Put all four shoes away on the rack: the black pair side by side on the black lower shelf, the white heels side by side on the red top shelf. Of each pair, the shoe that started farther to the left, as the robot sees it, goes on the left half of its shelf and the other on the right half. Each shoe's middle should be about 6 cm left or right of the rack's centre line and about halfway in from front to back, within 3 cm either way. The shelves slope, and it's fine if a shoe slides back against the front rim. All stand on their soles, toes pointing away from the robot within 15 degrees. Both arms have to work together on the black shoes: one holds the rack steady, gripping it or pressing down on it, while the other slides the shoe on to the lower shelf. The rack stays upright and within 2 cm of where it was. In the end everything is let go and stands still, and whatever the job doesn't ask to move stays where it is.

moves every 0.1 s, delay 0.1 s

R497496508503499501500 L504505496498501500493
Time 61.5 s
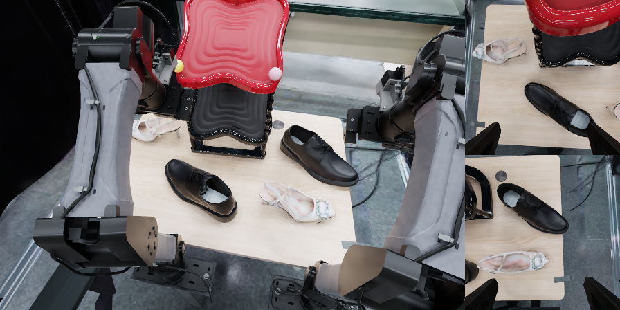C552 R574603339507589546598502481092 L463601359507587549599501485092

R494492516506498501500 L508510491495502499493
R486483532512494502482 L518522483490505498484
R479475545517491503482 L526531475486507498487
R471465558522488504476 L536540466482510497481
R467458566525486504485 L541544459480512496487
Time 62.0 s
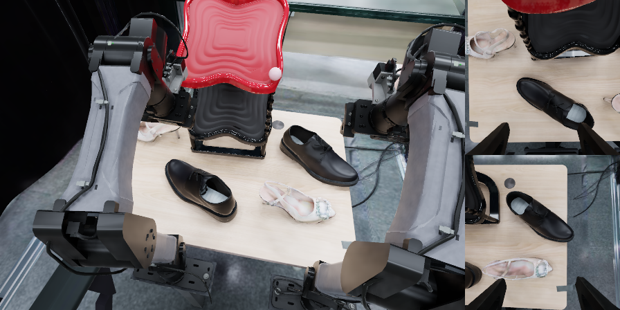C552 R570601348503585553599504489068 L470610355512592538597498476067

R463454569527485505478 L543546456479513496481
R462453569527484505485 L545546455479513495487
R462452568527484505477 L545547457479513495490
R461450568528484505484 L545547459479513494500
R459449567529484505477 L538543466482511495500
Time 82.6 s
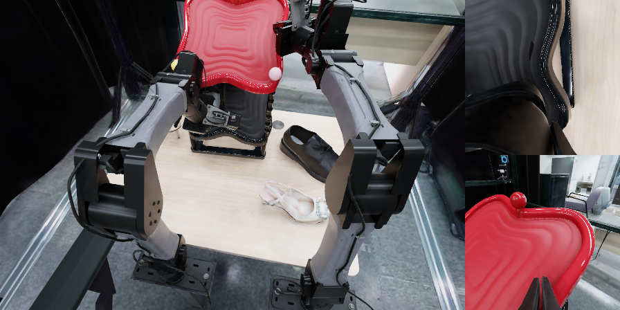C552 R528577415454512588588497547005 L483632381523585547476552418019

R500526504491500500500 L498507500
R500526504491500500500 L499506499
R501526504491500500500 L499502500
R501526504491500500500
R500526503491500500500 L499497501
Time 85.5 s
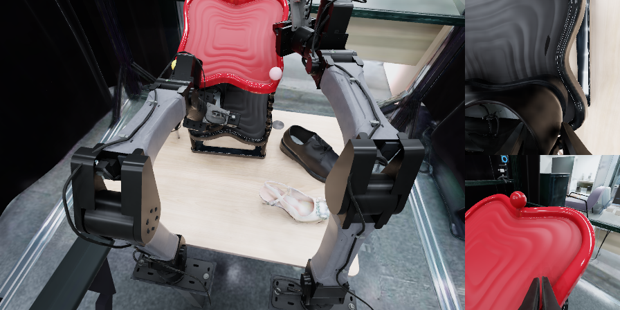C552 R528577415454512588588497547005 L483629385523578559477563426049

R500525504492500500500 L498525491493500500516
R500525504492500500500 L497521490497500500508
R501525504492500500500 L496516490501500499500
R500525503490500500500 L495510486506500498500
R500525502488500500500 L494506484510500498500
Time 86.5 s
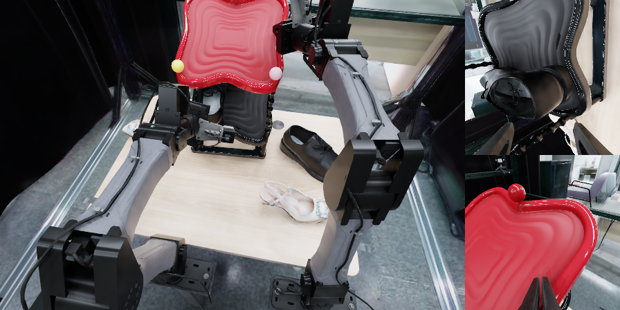C552 R528578414453524585588503547005 L479621373526554580480584450064

R517485496486509505500 L501495470483494481490
R529490489482515508509 L505483476476493474484
R540497485479520510509 L507466483474491469489
R548511482476524512512 L509457496474491465483
R549523483475527513507 L511464505471492462489
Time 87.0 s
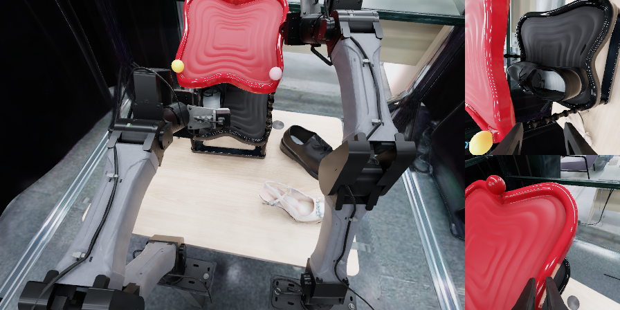C552 R536578410463543582593521531016 L479597369533545583506587451039

R541536485474527513510 L509475521467493460484
R533541488474527512507 L508479532467494458489
R524546490475526512511 L505480544469495455484
R519552492475525511507 L504482550471496453489
R516554491475525511510 L501487556472497452488
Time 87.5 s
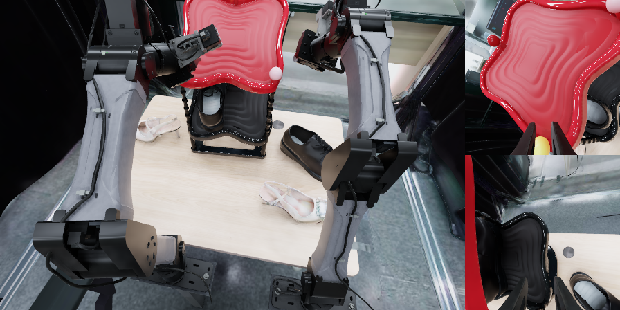C552 R547599402479571567592538490033 L479574385547538580545568442013

R513559492474525510507 L499491560473498451494
R510563492473525510509 L495494564474500452500
R508564491472525509506 L492494567475500452500
R506563489473525508500 L490498564477501458500
R506561489473524508500 L490504559479502462500
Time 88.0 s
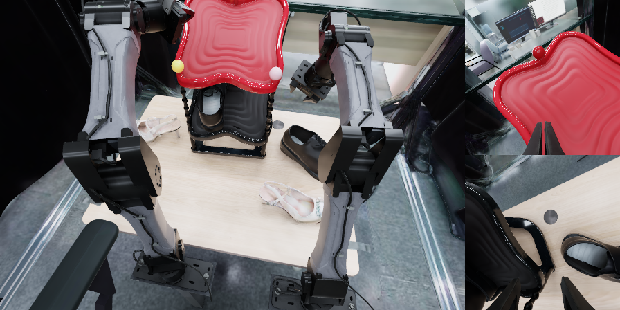C552 R550625396484591539579535450045 L475563409560522577572528436004

R505554491477522506500 L491513546481502472500
R505548493480519505500 L491521537483501480500
R504533499488514503500 L494525525485501487500
R505520504494509501500 L495527518487501491500
R504508506499506500500 L496529515487501493500
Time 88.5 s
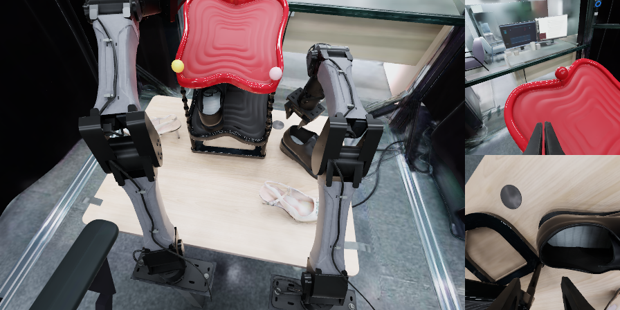C552 R550644392484597515566522428045 L473559419564514576575510435004

R504503507500504499500 L496530515487501494500
R504499507501503499500 L495531515487501494500
R504499507502502499500 L495533515487501494500
R504497508503502499500 L495533514487501495500
R504495509504502499500 L496527510490501497500
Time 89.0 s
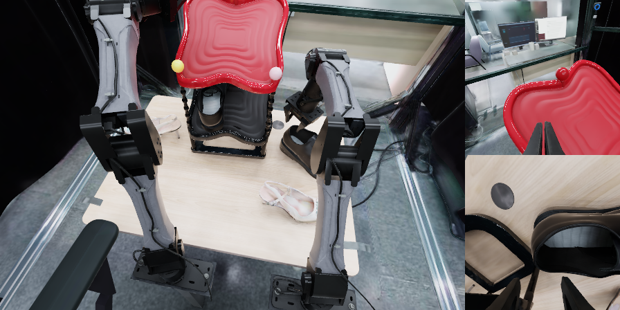C552 R550646392483598513565520426045 L472562422565515575575505434004

R504495509504502499500 L499518504493501498500
R504496508503501499500 L501507499496500499500
R503498506 L502500497
R503500504 L501500497
R502502501 L501499497
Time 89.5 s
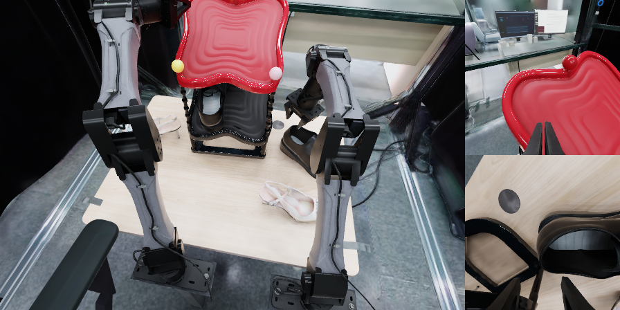C552 R550645394484598516564522426045 L471567423565518573575498434004

L501498498
L501498498
L501498498
L501498498
L501498498
L501497498
L501496498
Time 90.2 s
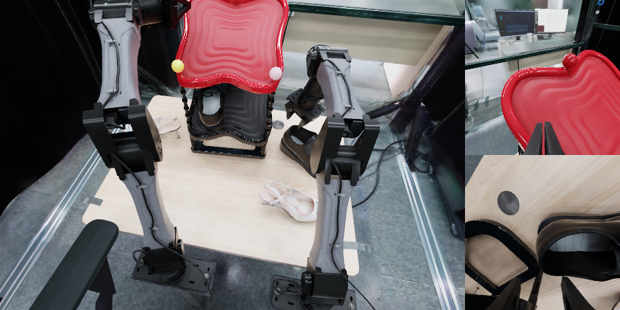C552 R551645394485598516564522426045 L471568423565519573575498434004

L501496498
L501496498
L500496498
L500497499
hold
hold
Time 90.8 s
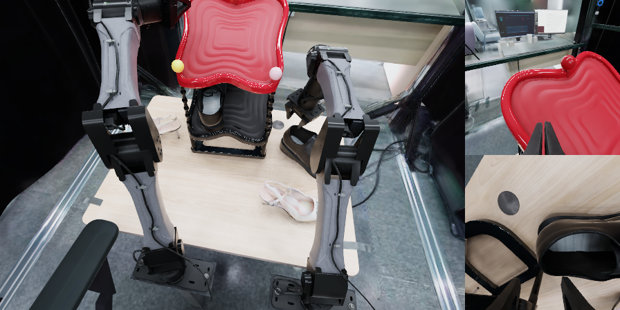C552 R551645394485598516564522426045 L471567423565518573575498434004

hold
R498503503502500500500 L499501502502500500500
R496506507504501500500 L499501502503500501500
R493517508503500500500 L499505502504500501500
R490522509504500500500 L500505503505500501500
R490522510505500499500 L500508502506500501500
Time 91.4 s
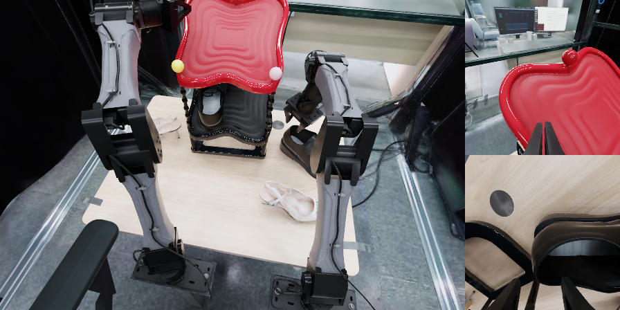C552 R551652394484598513563520425045 L471571423565520573575496434004

R488522509505500499500 L500507502507500501500
R488515509506499499500 L499507502506500501500
R489511509506499500500 L499504502507500501500
R491504506505500500500 L499502502507500502500
R493501504504500500500 L500504502506500501500
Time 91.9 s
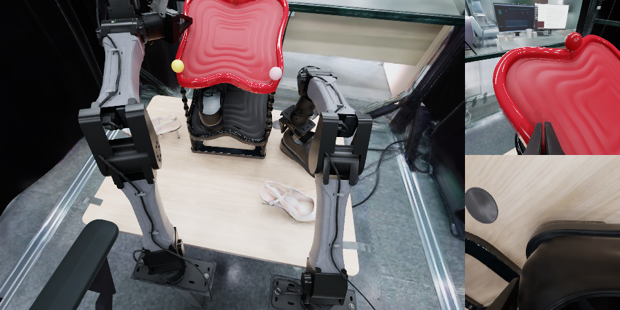C552 R549663395485598512564519425045 L471577422565519573575497434004

R493498502503500500500 L500508503504500501500
R493496500 L499512504
R493495500502499500460 L499515505
R493495499502499500460 L499519505
R494495498501500500475 L499521505497500500500
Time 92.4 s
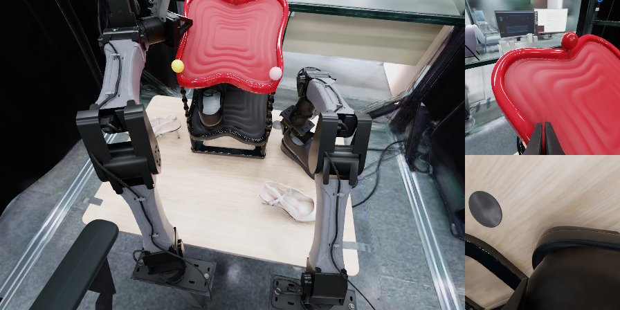C552 R548664396484598514563521425023 L471577421565516574575502434004

R495495497501499499478 L498523505495500499500
R495495497501499499478 L498522506494500499500
R495496497501499499478 L499522506494500499500
R495496497 L499522506494500499500
R496496497 L499522506494500499500
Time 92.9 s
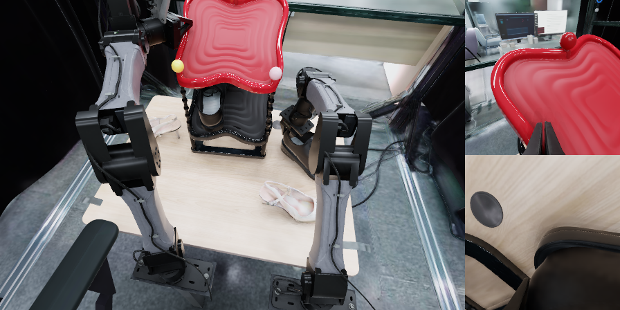C552 R548663396485598515563521426023 L471578421565515574575503434004

R496493494498500501490 L499522506494500499500
R497490491496500501490 L499522506494500499500
R498481490496500502490 L499522506494500499500
R499473489496500502490 L498521506494500499500
R502472493497501501490 L498521506494500499500
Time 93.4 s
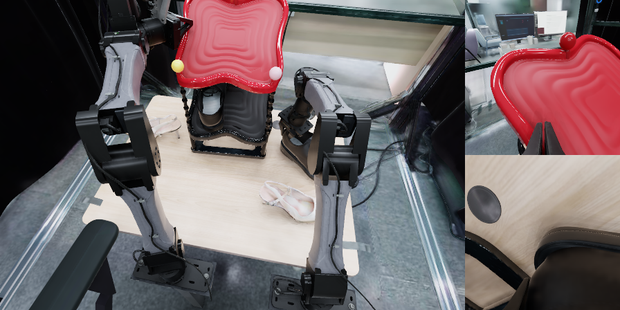C552 R546662393486598511565518426023 L472578421565515574575503434004

R505471499 L498521506494500499500
R507474501501502501490 L499521506494500499500
R507478501 L499521506493500499500
R507483500 L499521506493499499500
R507486501 L498521506493499499500
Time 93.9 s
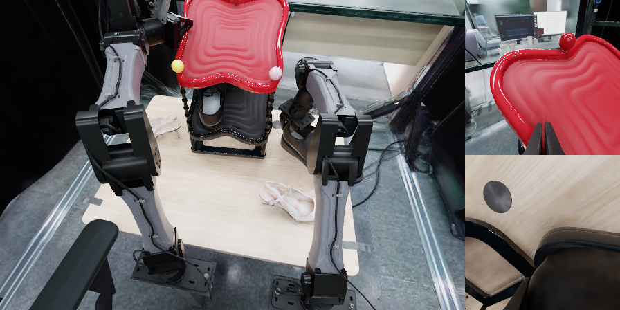C552 R546653394486598513565519426023 L472578421566514574574503433004

R508491502500502501490 L498521506493499499500
R508494504500502501490 L498521506493499499500
R508496506501502501490 L498520506493499499500
R509494509502502501490 L498521506493499499500
R509497508502502501490 L497520506493499499500
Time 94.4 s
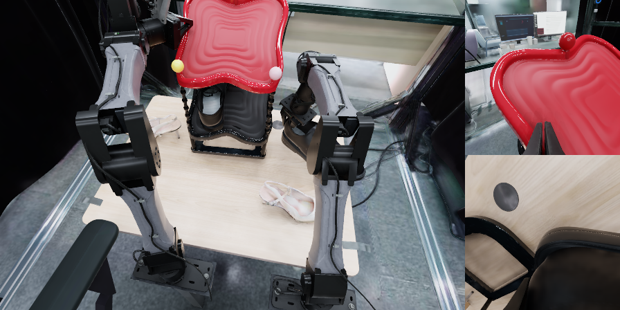C552 R546650394486598515565521427023 L472578421566514574574503433004

R508499506 L498520506494499499500
R508501505 L498520506494499499500
R508501505 L498520506494499499500
R508501505 L497520505493499499500
R508501505 L497520505493499499500
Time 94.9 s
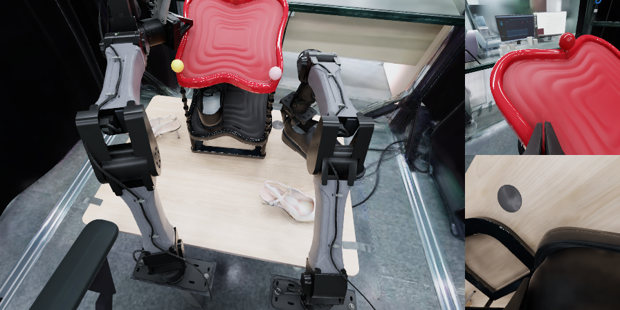C552 R546649395486598516565521427023 L472578421566514574574504433004

R506501504 L498520505493499499500
R505501502 L498520505493499499500
R504500500 L498520505493499499500
R503499500 L498520505493499499500
L498520506493499499500
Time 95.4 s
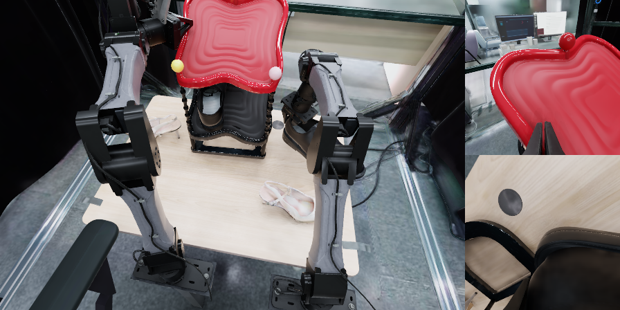C552 R548649396485598516564522426023 L472578421566514574574504433004

L498519505493499499500
L498519505493499499500
L498519505493499499500
L498519505493499499500
L498520506493499499500
R498498498502494500490 L498520506493499499500
R496494496504489500490 L498520506493499499500
R492488483506480500490 L498519505493499499500
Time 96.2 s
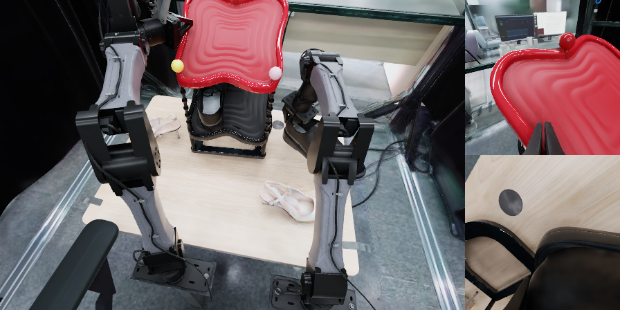C552 R547650395484598515565522428023 L472578421566514574574504433004

R489478473509473499490 L498519505493499499500
R486460461514466498490 L497519505493499499500
R485444458519462498490 L497520506493499499500
R484442453521460498490 L498520506493499499500
R483450449520460497490 L498519505493499499500
